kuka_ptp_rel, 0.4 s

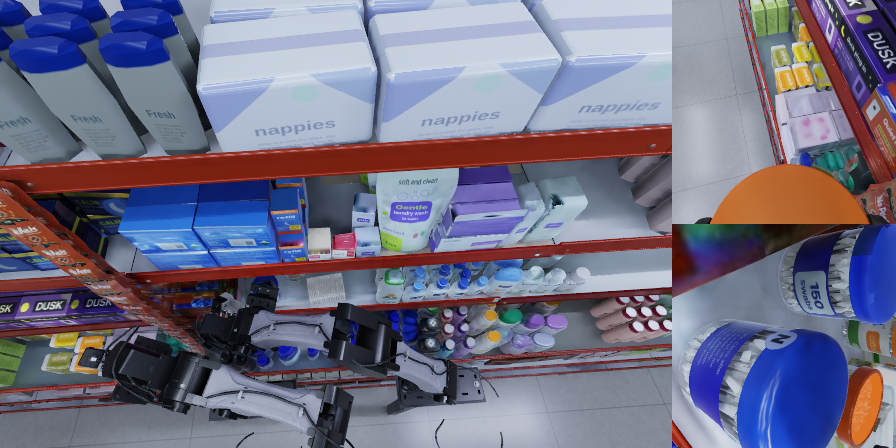R joints 76 129 103 -53 48 -2, 233 192 86, 75 -7 -66, 63 -26 73, 86. L joints 73 31 40 -46 -1 -3, 58 443 213, 21 77 -60, 97 -25 3, 68. Camera -84 11 980, 51 -1 -86, -6 -100 -2

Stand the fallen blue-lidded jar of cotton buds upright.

R: PTP_REL {A1 -3.33, A2 -10.21, A3 -16.89, A4 21.37, A5 -9.75, A6 -1.59}
R: GRIP(86.4)
L: GRIP(63.7)
